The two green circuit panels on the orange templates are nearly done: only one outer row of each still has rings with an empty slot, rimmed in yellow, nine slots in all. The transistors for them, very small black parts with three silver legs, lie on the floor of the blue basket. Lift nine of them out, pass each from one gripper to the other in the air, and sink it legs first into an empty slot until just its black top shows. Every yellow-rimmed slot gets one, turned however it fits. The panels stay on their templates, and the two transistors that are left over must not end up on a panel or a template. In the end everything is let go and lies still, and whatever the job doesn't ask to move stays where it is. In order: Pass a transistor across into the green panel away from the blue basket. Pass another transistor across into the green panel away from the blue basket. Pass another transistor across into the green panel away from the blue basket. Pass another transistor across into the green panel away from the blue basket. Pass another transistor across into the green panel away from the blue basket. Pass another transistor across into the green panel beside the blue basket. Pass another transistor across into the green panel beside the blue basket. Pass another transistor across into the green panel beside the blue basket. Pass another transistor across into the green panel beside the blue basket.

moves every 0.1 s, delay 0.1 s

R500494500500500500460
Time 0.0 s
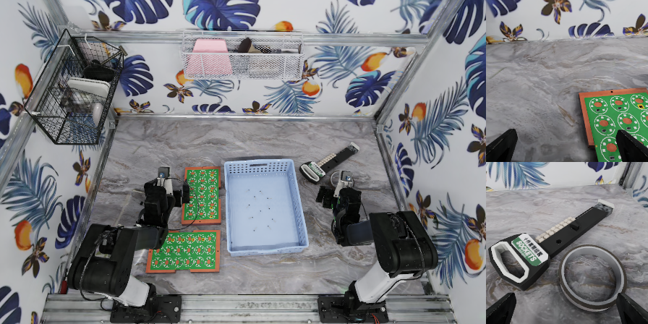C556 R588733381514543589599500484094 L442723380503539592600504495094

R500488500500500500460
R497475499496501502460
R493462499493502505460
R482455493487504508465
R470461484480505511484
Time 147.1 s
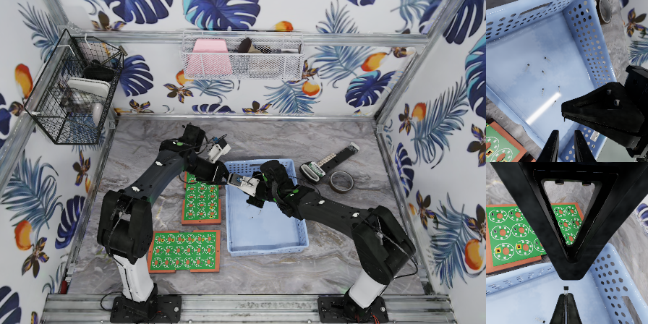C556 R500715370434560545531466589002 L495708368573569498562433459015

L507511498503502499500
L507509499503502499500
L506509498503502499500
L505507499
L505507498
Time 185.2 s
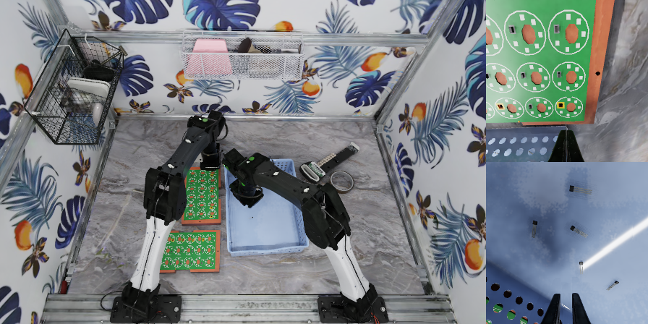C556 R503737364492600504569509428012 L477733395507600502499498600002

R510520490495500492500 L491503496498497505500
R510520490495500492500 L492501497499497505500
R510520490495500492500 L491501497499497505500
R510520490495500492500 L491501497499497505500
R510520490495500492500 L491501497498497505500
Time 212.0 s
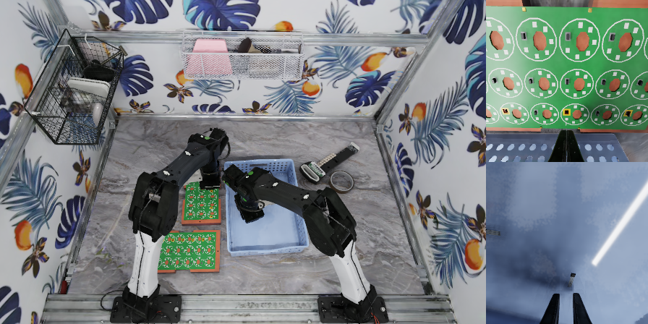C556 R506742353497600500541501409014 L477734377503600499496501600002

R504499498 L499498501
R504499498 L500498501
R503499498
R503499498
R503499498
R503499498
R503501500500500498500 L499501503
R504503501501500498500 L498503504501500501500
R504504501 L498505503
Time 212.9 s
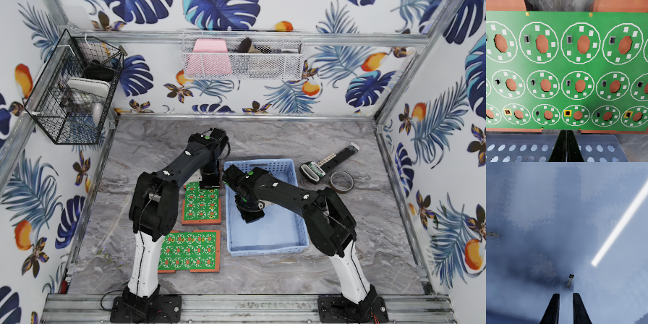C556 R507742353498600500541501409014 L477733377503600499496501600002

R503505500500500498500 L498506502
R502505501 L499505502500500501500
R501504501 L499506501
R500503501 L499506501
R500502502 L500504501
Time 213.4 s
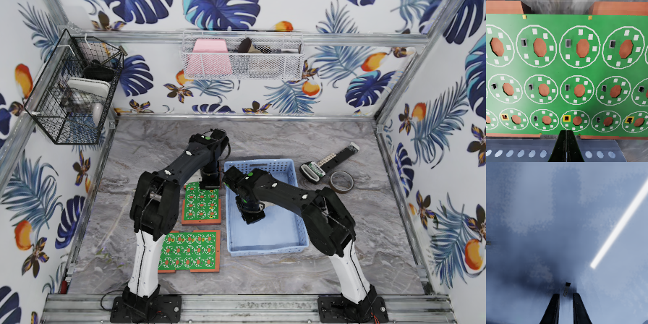C556 R508744352500600500541500409014 L476735377501600499496501600002

R500501502 L500502501
L500502501
L500502501
L500502501
L500502501
L500502501
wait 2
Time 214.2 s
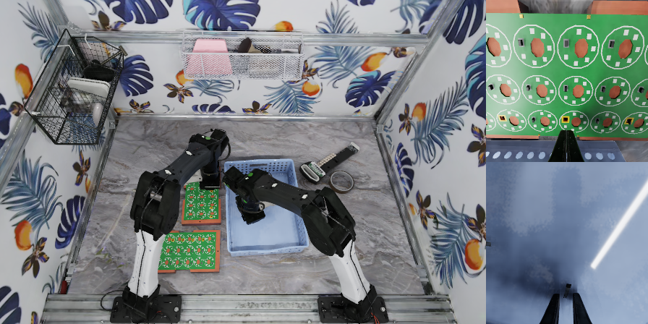C556 R508744353500600500541500409014 L476735378501600499496501600002

hold
L499502499
L499502499
L499502499
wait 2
R500501500499500499500 L499503499
L499506498498500501500
R500502500 L499506498
R500500500 L499505499
R500501500
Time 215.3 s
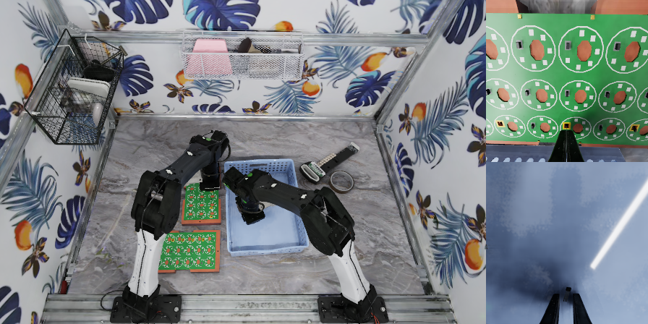C556 R508745353500600500541500409014 L476737377501600498496502600002

R500501500500500499500
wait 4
R500501500500500499495 L500502500
R500500500500500500495 L500503501
R500500500500500500495 L500505501
R499500500500500501495 L500506501
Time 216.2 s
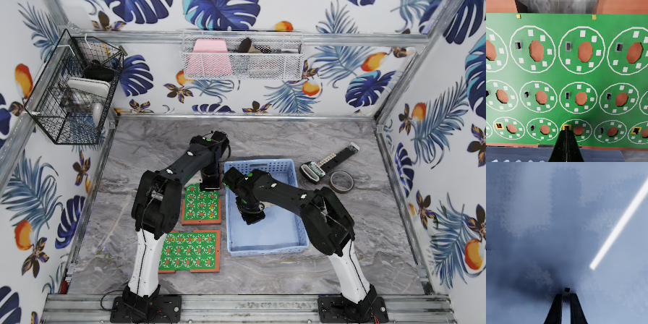C556 R508745352501600499541499409007 L476738377501600498496502600002

R499500500500500501495 L500505501
L500504501
L500503501
hold
R499500501501500501506
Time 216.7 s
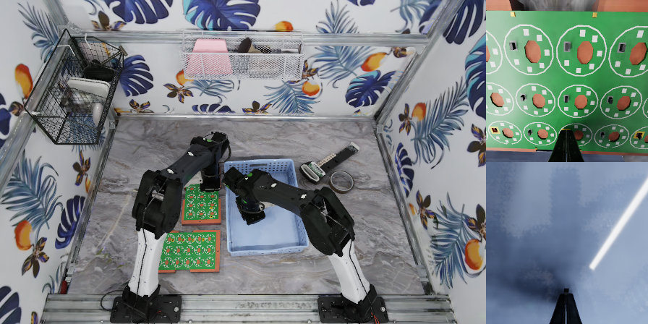C556 R509745352501600499541499409002 L476739378501600498496502600002

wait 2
R499497501 L500501500501500500515
R499493501 L500501500501500500515
R499490501501495502500 L500495500501500500510
R498487501503491504500 L500490502
R498484501504484506500 L500485502501504497500
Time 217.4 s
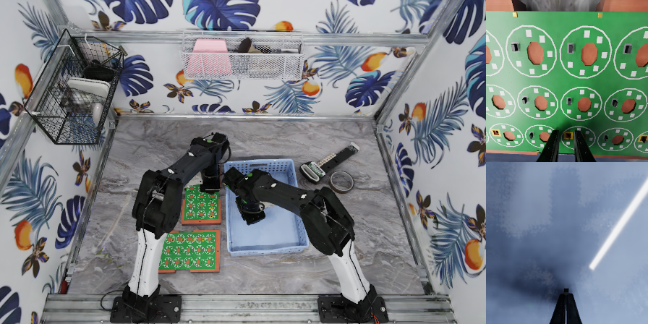C556 R509745352501600499543499410002 L476739377500600497497503600015

R498481501506478508500 L501481502502509495500
R498477501507474509500 L502476502502516493500
R495474502509472510500 L503472502502520490500
R492471504510472511500 L503467502503523487500
R490469506511472512500 L504463503505525486500
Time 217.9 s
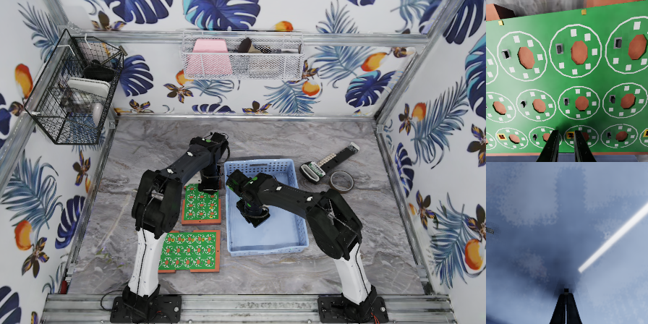C556 R510743351496600504566506425002 L476739376504600495513505599015

R489469506511471512500 L506461503506526485500
R490471507511471511500 L508462501507527485500
R490471508512471511500 L508465500507527485500
R489471509513471511500 L508465499507527485500
R488470509514471511500 L508466498507526485500
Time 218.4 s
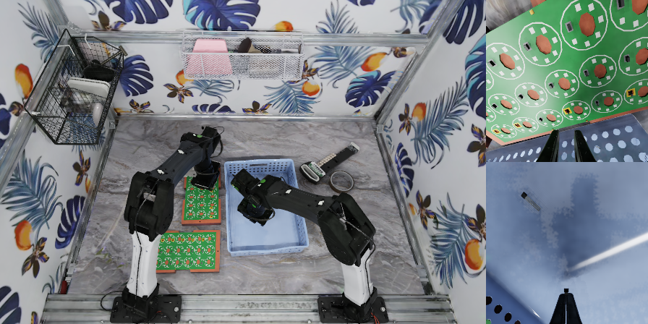C556 R510739351487599510586516451002 L477731377516599496542497591015

R487470510514472511500 L508467496508526485500
R487470511515472511500 L509466496509526485500
R487470511516472510500 L509466495510526485500
R487470511516472510500 L509467496511526485500
R486468511517471510500 L509468495511526485500
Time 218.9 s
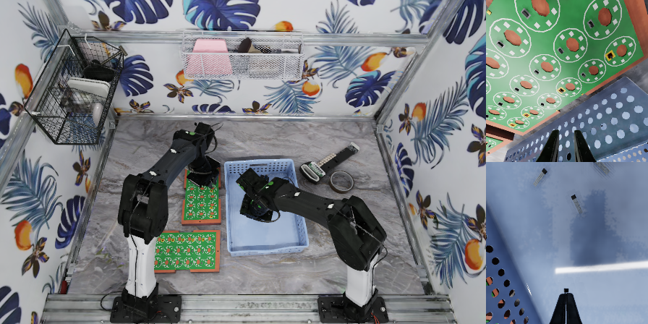C556 R509736353478596517596525483002 L478726375528596495566485574015

R486468512518472510500 L510468495512526484500
R486468512519472510500 L510468495513525484500
R486468512519472509500 L511467495514525484500
R485467513520472509500 L511466496515525484500
R485466513521473509500 L512466498516524484500
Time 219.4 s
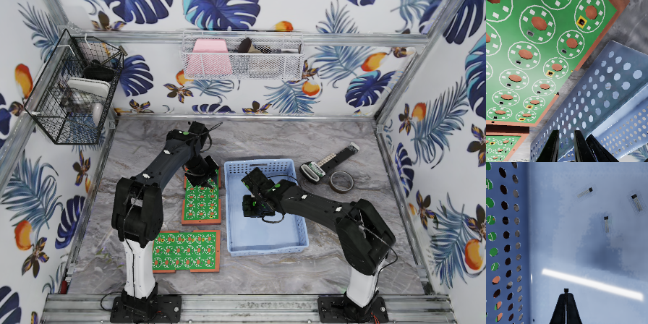C556 R508733355469592523595527518002 L480721373539592494581469550015

R485466512521473509500 L512467497516524483500
R485465512522473509500 L512467497517524483500
R484465513523473509500 L513467497518524483500
R484465513523474508500 L513466497519523483500
R484464513524474508500 L514465497520523483500
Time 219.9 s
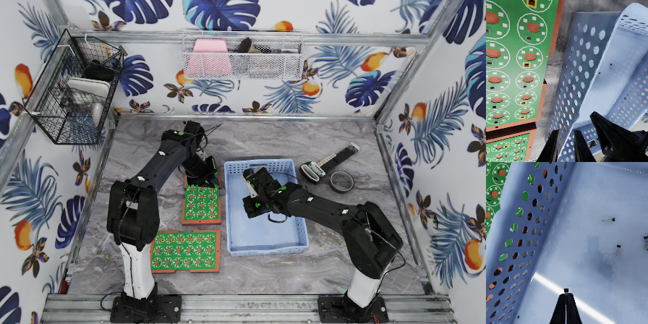C556 R507731358461587529585522549002 L482716370549587492586454522015

R484463514525474508500 L514465498521522483500
R485462513525474508500 L514465498522522482500
R484461513526475507500 L514466498522522482500
R483461513526475507500 L514466498523522482500
R483461512527475507500 L516466499523521482500
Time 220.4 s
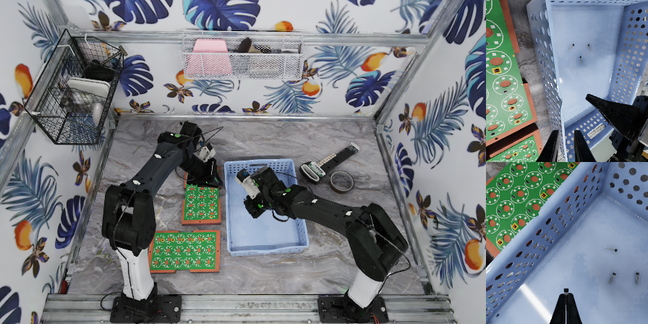C556 R506728361453581535568508573002 L485712368559581492580441492015

R484461513527476507500 L516466498524521482500
R485460512528476506500 L518469499522518483500
R485459512529477506500 L519472499520515484500
R485459512528478506500 L519477500516511487500
R485459511526480507500 L518480502513507489500
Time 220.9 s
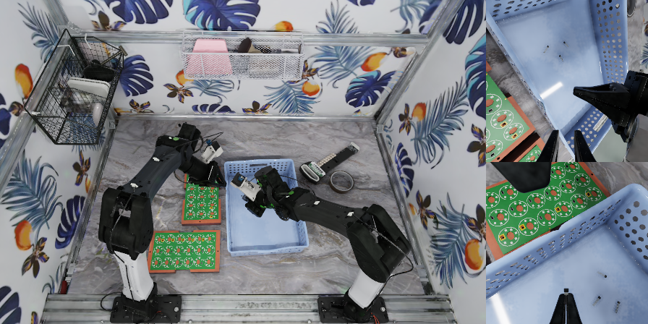C556 R504726365445573541547487587002 L488710366566575493570435470015

R486460510524482507500 L517480502511505490500
R486461509521485507500 L517480502509504491500
R487461508519486507500 L517480502508503491500
R487461508516489508500 L515479502508503492500
R489463507513492508500 L514481501507502492500
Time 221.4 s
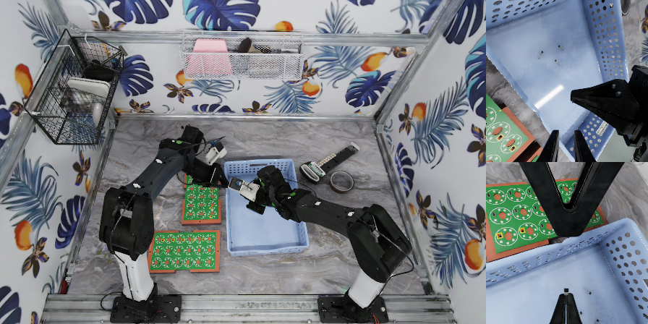C556 R502723367440567544533471590002 L491712367567574494568435465015

R489464506510494508500 L513481501506502492500
R490465505508495508500 L512480501506502493500
R490466505507495509500 L511478501506502493500
R490466505507496509500 L510478501506502493500
R490466505507496509500 L509478501505501493500
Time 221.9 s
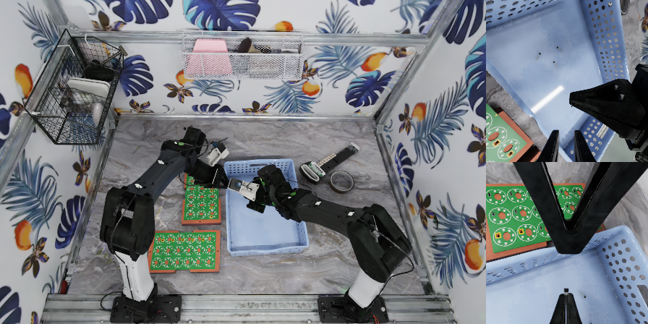C556 R502722368439566544531468590002 L492713367568573494567435464015

R490466505507496509500 L509478501505501493500
R490466505507496509500 L509478501505501493500
R490466505506496509500 L509478501506502493500
R490466505506496509500 L509478501506502493500
R490466505506496509500 L509478501506502493500
R489466505507497509500 L509478501506502493500
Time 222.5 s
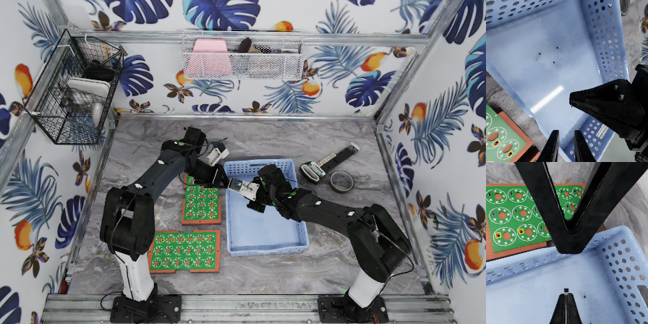C556 R502722368439566544531468590002 L492713367568573495567435465015

R489466505507497509500 L509478501506502493500
R491468505506497508500 L509478501506502493500
R491470504506497508500 L508480500505502493500
R492470504506497507500 L506484500504501495500
R492472504506498507500 L504491500502501497500
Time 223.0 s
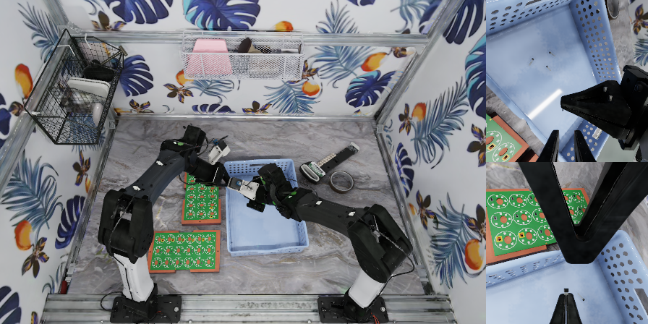C556 R502721368438565544530468590002 L494708367571570497564434461015

R493472504506498507500 L502497500
R493472504506498507500 L501498500
R493472504506498507500
R493472504506498507500
R493473504505498507500
R493476504505498506500
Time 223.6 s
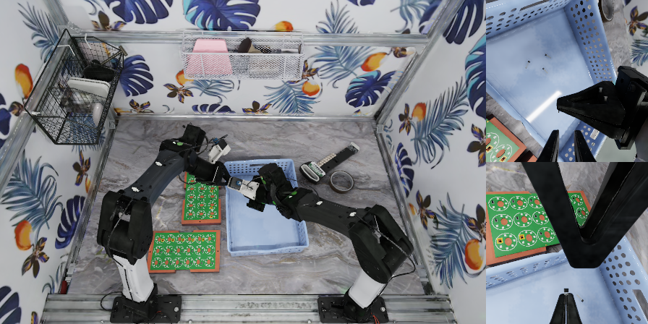C556 R501719368437563544530468590002 L494707367572570497563434460015

R495483503503499504500
R497491502502499502500
R498494501
R498493501
R499496501 L502505500
R500499500500500500500 L504509499502501500500
R500500500 L504511499
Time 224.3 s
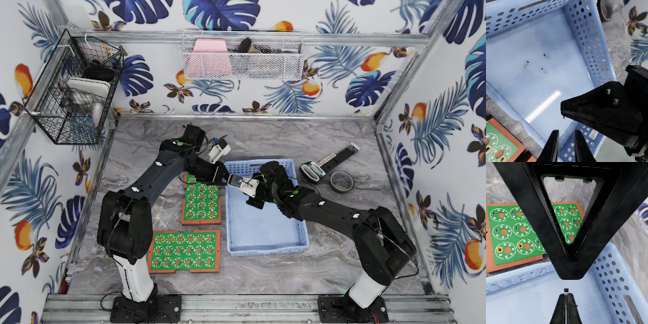C556 R500716369434560545531466589002 L495707367572569497563433460015

L505512498502502499500
L506510500503502499500
L507509501504502499500
L508509500504502499500
L508509500504502499500
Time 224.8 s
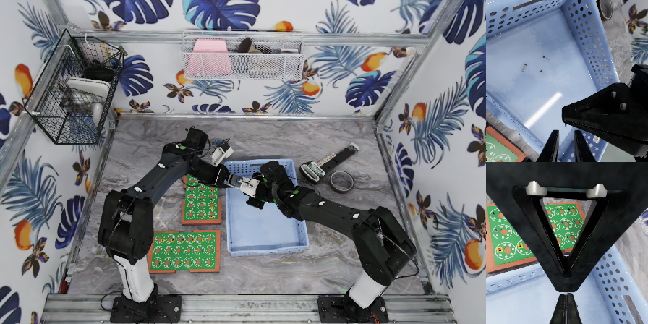C556 R500716369434560545531466589002 L497710367573568498561434456015

L506507500503501499500
L505506501503501499500
L503504501
L502504500
L501504499
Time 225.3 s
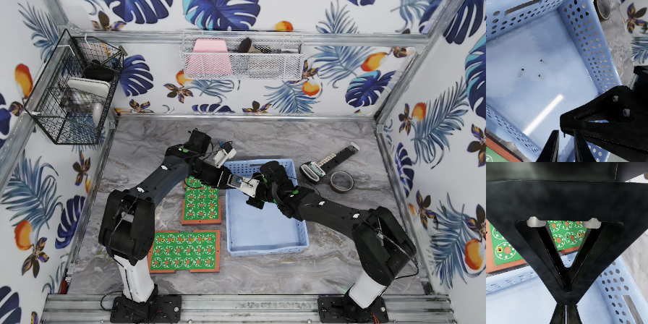C556 R500716369434560545531466589002 L498711367574568499559434454015

L501504499
L501504499
L501504498
L501504498
L500504498
L500504498
L500504498
L500504498
L500504499
L500503499
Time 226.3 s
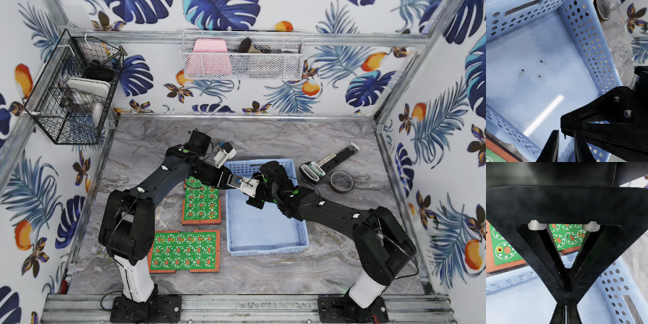C556 R500716369434560546531466589002 L498712367574568499559434453015

hold
hold
L501501500
L501500500
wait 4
L500501500500500500495
L500501500500500500495
L500501500500500500494
L500501500500500500495
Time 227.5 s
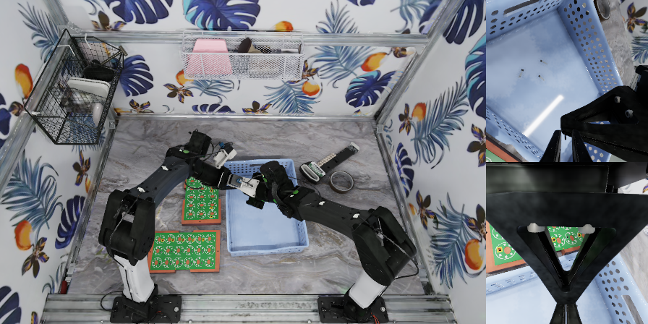C556 R500716369434560546531466589002 L499712367574568499559434453009

L500501500500500500495
L500501500500500500495
hold
hold
hold
R500500500500500500528 L500500499499500500506
